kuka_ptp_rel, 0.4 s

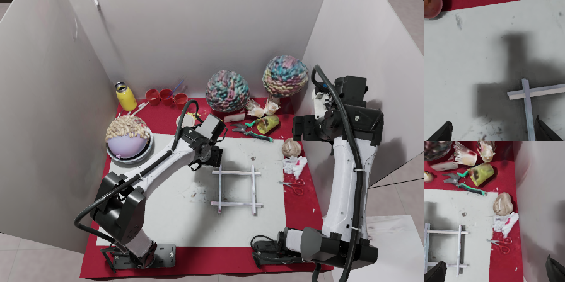R joints -14 78 100 -84 -5 -11, 281 -279 307, 48 -1 -88, -2 -100 0, 92. L joints -38 95 73 -52 -6 -24, 298 26 112, 29 -8 -95, -22 -97 1, 75. Camera -96 5 931, 49 -1 -87, -3 -100 -1

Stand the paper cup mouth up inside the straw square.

R: GRIP(91.8)
L: PTP_REL {A1 16.82, A2 5.58, A3 3.42, A4 8.60, A5 11.19, A6 25.53}
L: GRIP(91.4)
